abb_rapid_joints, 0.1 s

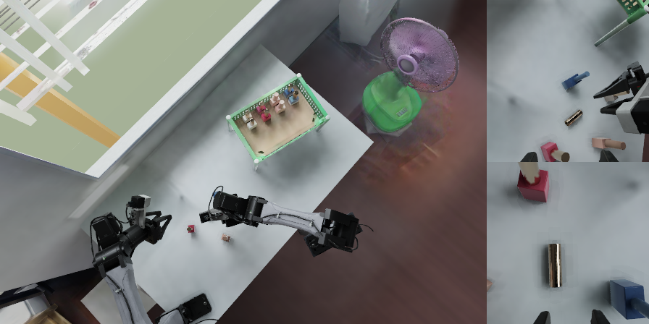R joints 48 100 69 -30 -9 -29, 264 23 82, 20 46 -87, 97 -23 10, 31. L joints -1 89 80 -62 48 26, 327 186 217, 20 -74 -64, -62 -60 50, 45. Camera 194 -35 1322, 15 -8 -99, -46 -89 0
T_ROB_R: MoveAbsJ [47.6,99.9,68.9,-29.6,-8.7,-29.0], vmax, fine, tool0;
T_ROB_R: g_MoveTo 30.7;
T_ROB_L: MoveAbsJ [-0.5,88.9,80.1,-62.4,48.3,25.7], vmax, fine, tool0;
T_ROB_L: g_MoveTo 45.1;

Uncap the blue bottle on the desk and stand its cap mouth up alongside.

T_ROB_R: MoveAbsJ [47.7,100.2,68.6,-29.1,-9.3,-29.0], vmax, fine, tool0;
T_ROB_R: g_MoveTo 31.8;
T_ROB_L: MoveAbsJ [-0.5,88.9,80.1,-62.4,48.2,25.8], vmax, fine, tool0;
T_ROB_L: g_MoveTo 45.6;
